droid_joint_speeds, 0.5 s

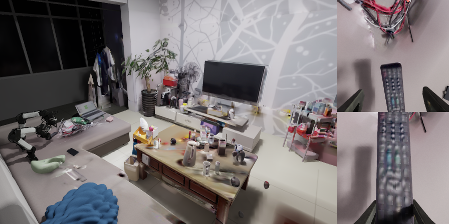R joints 26 62 42 -35 -6 -9, 249 -59 139, 47 35 -81, 60 -80 0, 46. L joints -29 105 106 -76 -12 -61, 362 38 223, 34 6 -94, 53 -84 13, 81. Camera -313 -2601 1367, 71 59 -39, 64 -77 0

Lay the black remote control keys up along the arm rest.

[0.09, -0.04, -0.02, 0.00, 0.03, 0.07, 0.99, 0.00, 0.00, 0.00, 0.00, 0.00, 0.00, 0.15]
